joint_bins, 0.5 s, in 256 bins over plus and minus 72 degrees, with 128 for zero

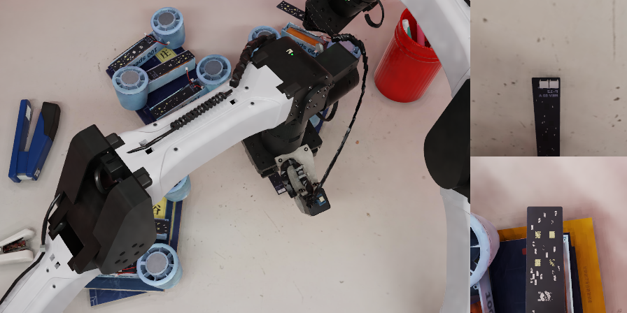R joints 13 135 132 -62 -15 -32, 533 -148 140, 35 34 -88, 73 -69 2, 19. L joints -52 144 137 -81 -1 104, 304 -81 63, 3 -2 -100, -41 91 -3, 44. Camera -2 -3 711, 44 -2 -90, -2 -100 1

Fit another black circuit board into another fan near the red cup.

126 132 129 128 127 124 0 128 131 124 132 128 127 120
